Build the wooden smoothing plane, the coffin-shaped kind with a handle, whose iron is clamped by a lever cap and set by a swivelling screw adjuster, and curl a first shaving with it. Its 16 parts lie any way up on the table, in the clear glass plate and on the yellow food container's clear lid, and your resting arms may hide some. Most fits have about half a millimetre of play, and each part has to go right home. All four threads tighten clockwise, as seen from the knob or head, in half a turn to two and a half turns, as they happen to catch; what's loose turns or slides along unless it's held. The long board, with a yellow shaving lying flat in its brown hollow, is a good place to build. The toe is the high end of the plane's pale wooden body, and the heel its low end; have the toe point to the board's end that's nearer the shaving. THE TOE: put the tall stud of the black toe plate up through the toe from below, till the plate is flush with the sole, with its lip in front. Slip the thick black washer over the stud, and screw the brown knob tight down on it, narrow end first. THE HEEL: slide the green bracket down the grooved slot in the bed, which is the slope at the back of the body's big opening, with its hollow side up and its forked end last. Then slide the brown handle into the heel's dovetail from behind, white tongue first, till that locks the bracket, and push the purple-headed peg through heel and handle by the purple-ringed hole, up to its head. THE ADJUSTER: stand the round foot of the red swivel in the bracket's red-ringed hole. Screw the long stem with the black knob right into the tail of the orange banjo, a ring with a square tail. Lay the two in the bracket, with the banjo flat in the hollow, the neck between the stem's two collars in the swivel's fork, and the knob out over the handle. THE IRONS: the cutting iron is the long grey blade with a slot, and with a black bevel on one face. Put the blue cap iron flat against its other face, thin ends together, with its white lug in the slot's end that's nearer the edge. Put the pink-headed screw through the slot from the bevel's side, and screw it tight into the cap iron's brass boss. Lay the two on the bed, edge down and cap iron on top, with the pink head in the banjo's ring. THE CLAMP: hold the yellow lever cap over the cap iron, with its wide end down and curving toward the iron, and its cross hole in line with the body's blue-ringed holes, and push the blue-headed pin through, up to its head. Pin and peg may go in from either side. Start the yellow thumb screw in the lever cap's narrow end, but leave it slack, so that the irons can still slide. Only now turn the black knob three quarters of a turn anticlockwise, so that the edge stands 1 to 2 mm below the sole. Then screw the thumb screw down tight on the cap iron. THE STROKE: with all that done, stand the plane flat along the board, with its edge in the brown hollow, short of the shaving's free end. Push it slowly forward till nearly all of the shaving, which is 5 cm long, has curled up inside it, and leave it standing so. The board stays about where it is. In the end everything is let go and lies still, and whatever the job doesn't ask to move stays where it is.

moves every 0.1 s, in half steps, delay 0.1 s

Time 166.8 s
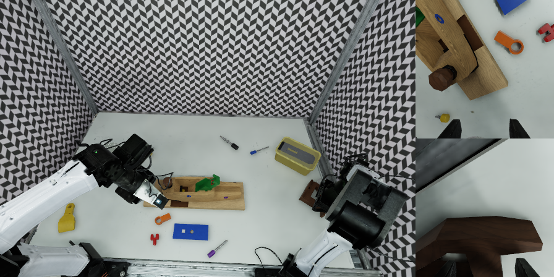C550 R604705338486598512448503415054 L451667333516597520444526421045

R494516498
R494514498
R496508500
hold
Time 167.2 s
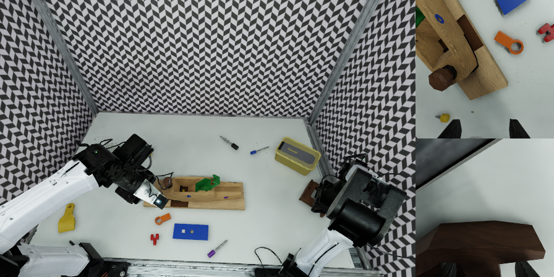C550 R603707338484598511448501414054 L451667333516597520444526421045

hold
R498500500500498500460
R500500500500500500460
R500500500500500500465
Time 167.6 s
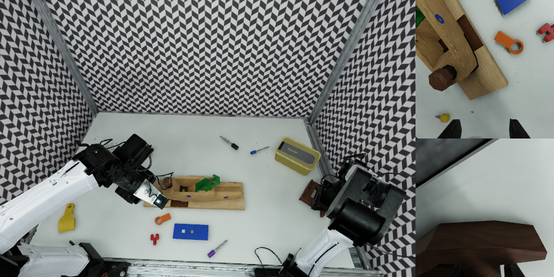C550 R603707338484598510448501414027 L451667333516597520444526421045

R500500500500500500474
R500500500500500500474
R500500500500500500474
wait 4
R500490500
R500480500
R500450498
R500420500
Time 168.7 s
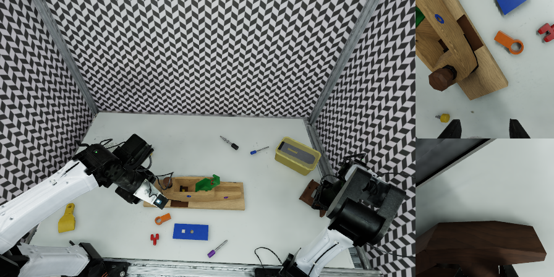C550 R603707338483598510448500414027 L451667333516597520444526421045

R504396508504490490490
R509384514507482480490
R507404514507472472490
R509428512507464468490
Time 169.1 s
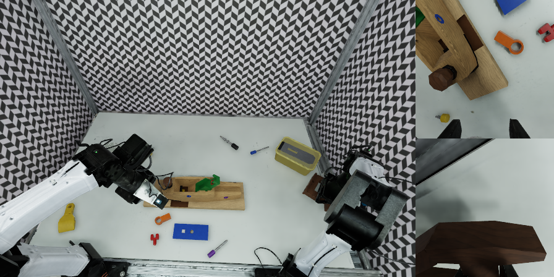C550 R603693341489599512453505412027 L451667333516597520444526421045

R511450512504460464490
R517456517504460460490
R521454525508460456490
R525454529510460454490
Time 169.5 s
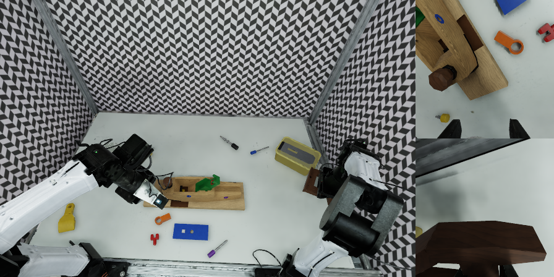C550 R602690342500599510473510404027 L451667333516597520444526421045

R527454531512460451490
R527458531512460451490
R526458535510460450490
R526454539512462449490
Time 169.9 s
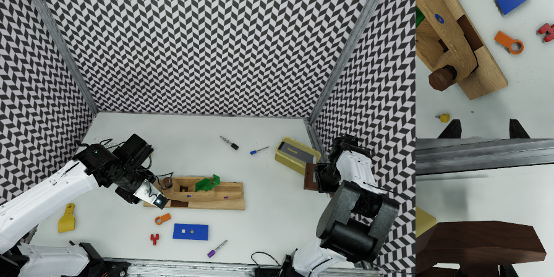C550 R603687346516598515495516401026 L451667333516597520444526421045

R526450543514462447490
R526446543514464445490
R524442545514466445490
R524440549516466443490
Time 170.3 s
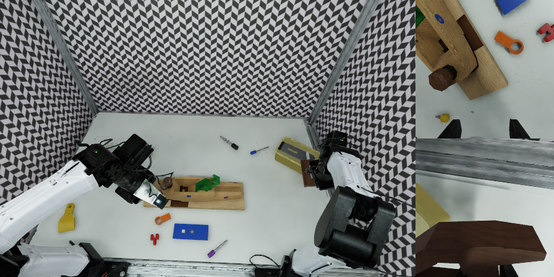C550 R603684351531593521518517403026 L451667333516597520444526421045

R522438549516468443490
R520436549518470443490
R516432551519472441490
R514428553521472441490
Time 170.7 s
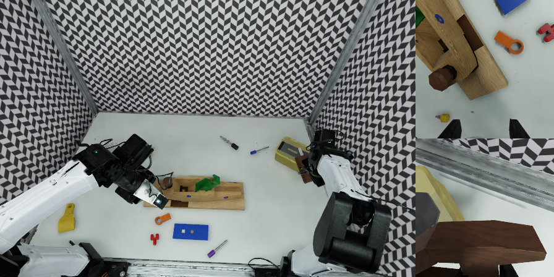C550 R603681357545584530538513408026 L451667333516597520444526421045

R510426554521474439490
R508422554523476439490
R504422550525480437490
R500420548527482437490
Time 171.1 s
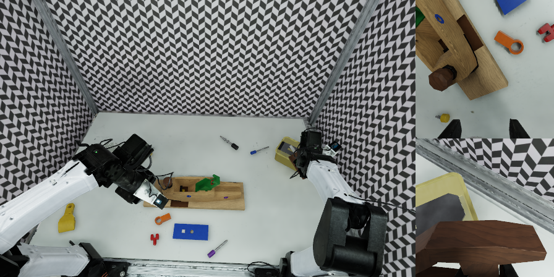C550 R600679362557571541555504417026 L451667333516597520444526421045

R494422544529486437490
R490420540531488437490
R483426531533492436490
R479428523535494436490
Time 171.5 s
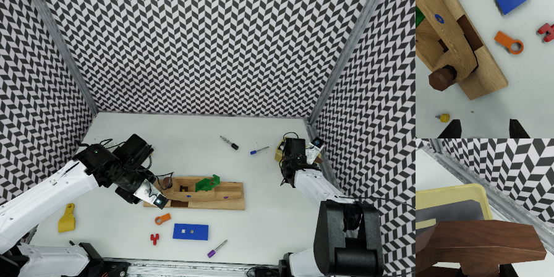C550 R595678366567554552566490425026 L451667333516597520444526421045

R476448507537500440490
R474468495539504442490
R486470493536508456490
R496480492535510470490
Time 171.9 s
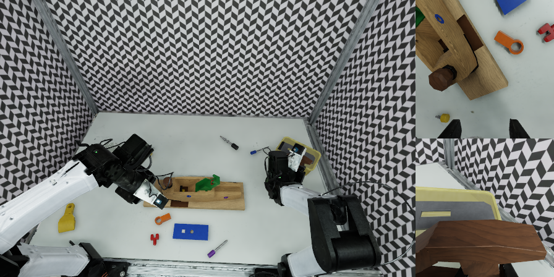C550 R588684364574533559567474431026 L451667333516597520444526421045

R504472498539512482490
R504484496538512488490
R502494494532510491490
R502486498530508493490
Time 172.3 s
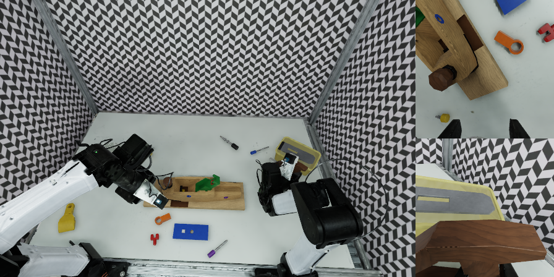C550 R587689362577524559564472428026 L451667333516597520444526421045

R504480500530508497490
R504476502528508499490
R504476502526506499490
R504480502522506499490
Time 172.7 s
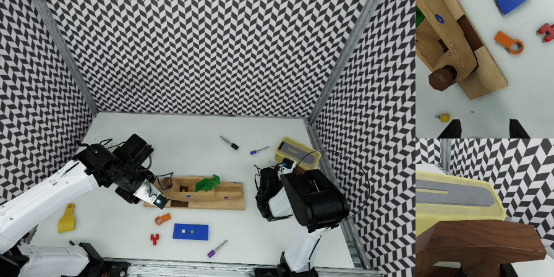C550 R587692362578520560563475426026 L451667333516597520444526421045

R504484500520506499490
R504486500518506499490
R504486500518506499490
R504482500518504499490
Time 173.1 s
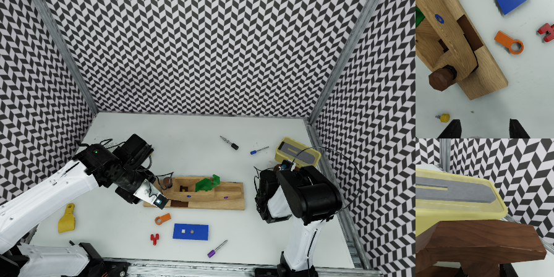C550 R587694362578519560562475426026 L451667333516597520444526421045

R504476502518504499490
R504474502516504499490
R504474502514504499490
R504474502514504499490
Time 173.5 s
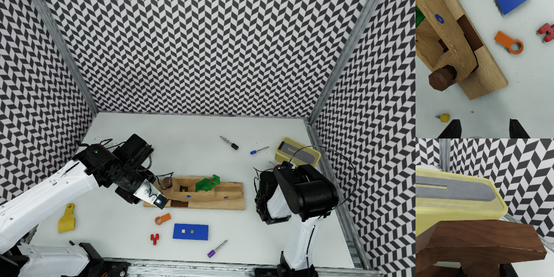C550 R587694362578518560562476426026 L451667333516597520444526421045

R504476502514504499490
R504478500512504499490
R504482500510504502490
R502490500506502500490
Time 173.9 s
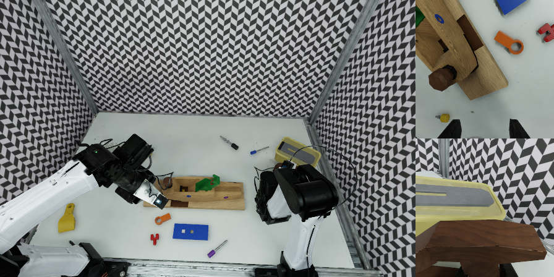C550 R588692362579515560561479424026 L451667333516597520444526421045

R502494500
R500494500
hold
hold
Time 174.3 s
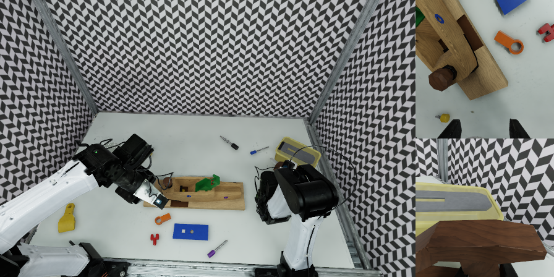C550 R588691362579514559561481423026 L451667333516597520444526421045

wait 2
R502508500
R506514498498502500490
R506518498
R504522498
R502522498
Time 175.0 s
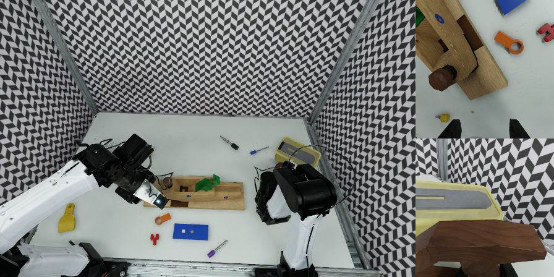C550 R588693362579514559561480423026 L451667333516597520444526421045

R502520500
R502520500
R502514500
R502508500
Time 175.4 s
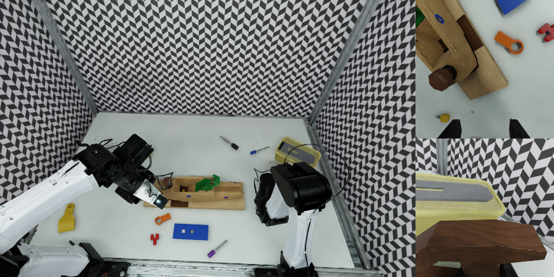C550 R588695362579514559561480423026 L451667333516597520444526421045

R502504502
R502504502
R502506500
R502506500
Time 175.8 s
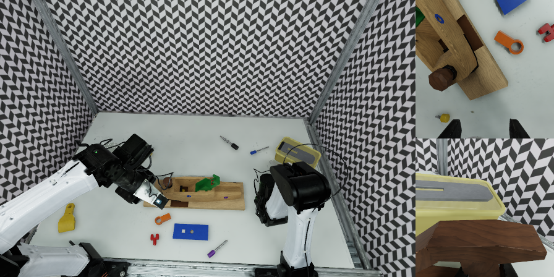C550 R588695362579514559561480423026 L451667333516597520444526421045

R502506500
R502506500
hold
R502502502500500500521
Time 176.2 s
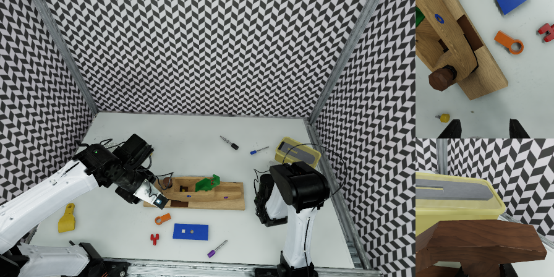C550 R588695362579514559561481423026 L451667333516597520444526421045

R500502500500500500521
R490502494500500500519
R479500489
R473500483
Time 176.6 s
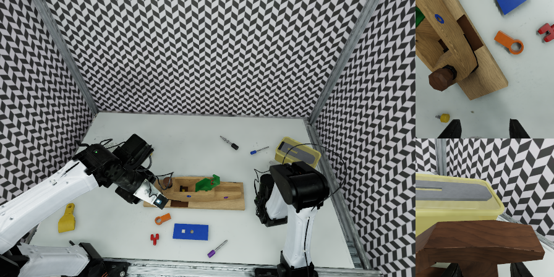C550 R588695361580513559560481422046 L451667333516597520444526421045

R477500485
R481498483
R485496483
R483494483
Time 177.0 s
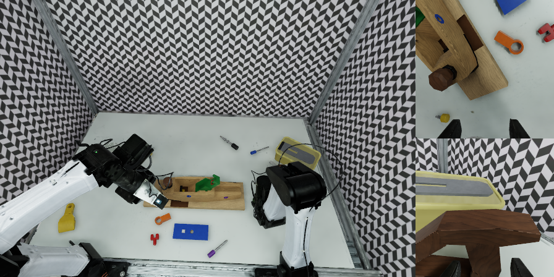C550 R585696360580513559560481423046 L451667333516597520444526421045

R481494483
R483494483
R485496485
R491496488
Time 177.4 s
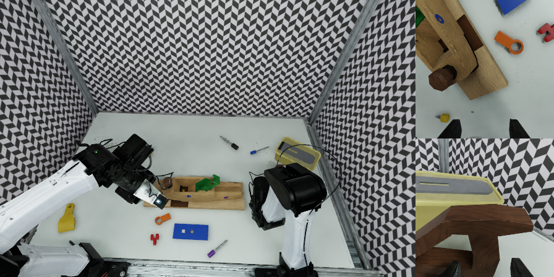C550 R583695358580513559561482423046 L451667333516597520444526421045

R496498490
R496496492
R496496492
R496496494
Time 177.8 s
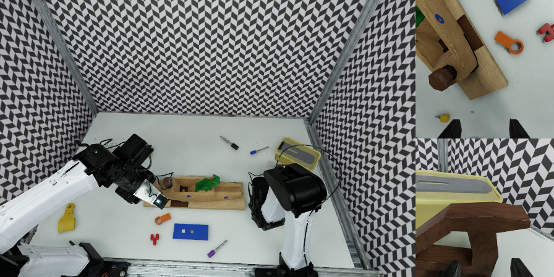C550 R583695358580513559560481422046 L451667333516597520444526421045

R496498494
R498500496
hold
hold
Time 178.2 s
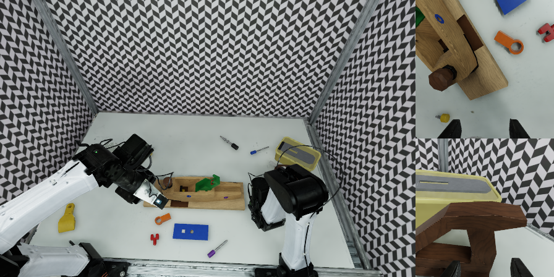C550 R582695357580514559560481423046 L451667333516597520444526421045

hold
hold
R500490502
R500480502
R498452502
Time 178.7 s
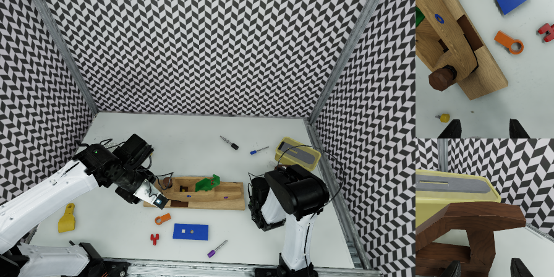C550 R582693357580513559560481422046 L451667333516597520444526421045

R498432504
R503406512496502498500
R507396520490506496500
R514396541486514491500
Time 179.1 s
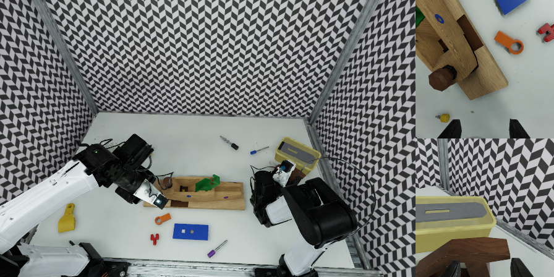C550 R582677359580511559560488421046 L451667333516597520444526421045

R519404557479522489500
R527426575465522484500
R534438585455520482500
R534466587443510482500
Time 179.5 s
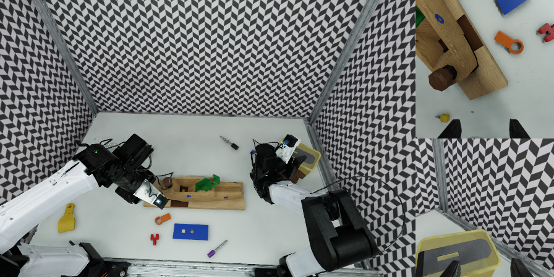C550 R584658371586509551552485416046 L451667333516597520444526421045

R534486583433502485500
R522506553445498488500
R518516549446490492500
R516524551442484495500
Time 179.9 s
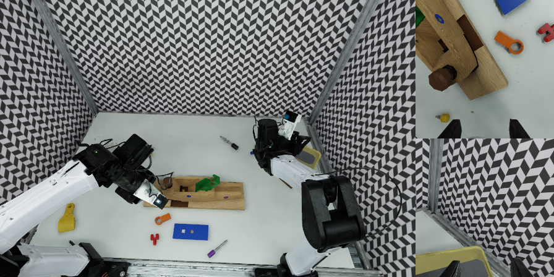C550 R587653380588515546548463420046 L451667333516597520444526421045

R519522559440480499500
R519520559440478501500
R516528549440476503500
R514536545438474505500
